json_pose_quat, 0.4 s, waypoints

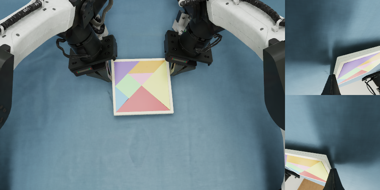R 318 -77 24, -29 33 -90, -9 -94 -32, 0. L 300 72 31, -31 -35 -88, 15 -94 32, 0. Camera 2 1 853, 30 -1 -96, 0 -100 1
{"right": {"position": [0.318, -0.077, 0.024], "rotation": [0.165, -0.975, 0.021, 0.150], "gripper": 0.000}, "left": {"position": [0.300, 0.072, 0.031], "rotation": [0.172, 0.969, 0.050, -0.168], "gripper": 0.000}}

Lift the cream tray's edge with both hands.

{"right": {"position": [0.320, -0.055, 0.066], "rotation": [0.213, -0.975, 0.003, 0.066]}, "left": {"position": [0.310, 0.052, 0.061], "rotation": [0.212, 0.975, 0.006, -0.067]}}
